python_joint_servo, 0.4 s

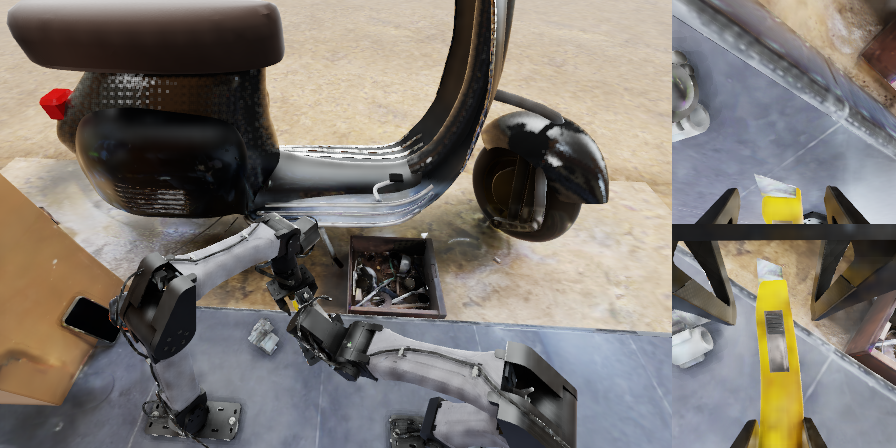R joints 66 77 46 -26 19 25, 180 11 266, 50 34 -80, 58 -82 1, 27. L joints -34 105 84 -74 15 -70, 244 61 262, -21 -15 -97, 60 -80 -1, 55. Camera -87 -55 974, 65 4 -76, 6 -100 0
right.servo_j([1.148, 1.338, 0.811, -0.455, 0.336, 0.428])
right.gripper.move(0.027)
left.servo_j([-0.591, 1.835, 1.468, -1.286, 0.256, -1.216])
left.gripper.move(0.055)

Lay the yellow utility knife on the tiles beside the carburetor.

right.servo_j([1.148, 1.338, 0.811, -0.455, 0.335, 0.428])
right.gripper.move(0.000)
left.servo_j([-0.592, 1.835, 1.467, -1.285, 0.257, -1.217])
left.gripper.move(0.000)
